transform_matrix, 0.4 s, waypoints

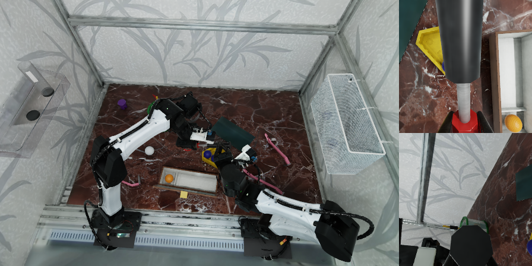R 262 -105 210, 97 21 -15, -7 -35 -93, 19. L 282 -3 167, -6 -38 -92, -99 17 -1, 23. Camera -139 -43 972, 51 3 -86, 6 -100 0
right matrix: 0.251 -0.070 0.965 0.262 -0.913 -0.348 0.212 -0.105 0.321 -0.935 -0.152 0.210; gripper: 0.019
left matrix: -0.159 -0.986 -0.056 0.282 -0.911 0.168 -0.378 -0.003 0.382 -0.009 -0.924 0.167; gripper: 0.023

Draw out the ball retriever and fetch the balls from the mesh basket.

right matrix: 0.127 -0.080 0.989 0.263 -0.947 -0.307 0.097 -0.152 0.296 -0.948 -0.115 0.229; gripper: 0.000
left matrix: -0.125 -0.990 -0.070 0.283 -0.953 0.139 -0.269 0.034 0.276 0.033 -0.961 0.151; gripper: 0.000
